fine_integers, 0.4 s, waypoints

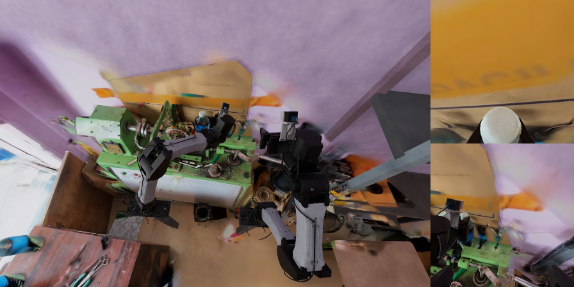R 230 -241 515, 92 16 -36, 18 -98 0, 93. L 456 -46 300, 95 1 -31, -4 -98 -17, 27. Camera -149 -46 1033, 51 2 -86, 8 -100 2
23005,-24084,51488,-25037,-2238,-17125,9300,45584,-4609,30037,-24438,1991,-17778,2733

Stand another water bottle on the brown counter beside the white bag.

23010,-24083,51481,-25049,-2238,-17109,9338,45632,-4009,40586,-23681,53,-20142,0
